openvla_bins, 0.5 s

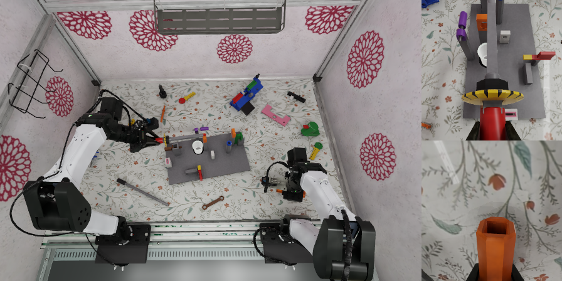R 311 205 862, 13 46 88, 24 -88 42, 20. L -201 1 805, 70 19 69, 19 88 -43, 21. Camera 905, -2 -44 -90

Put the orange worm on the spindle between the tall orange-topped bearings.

128 110 118 135 131 121 0 120 136 133 107 134 130 0
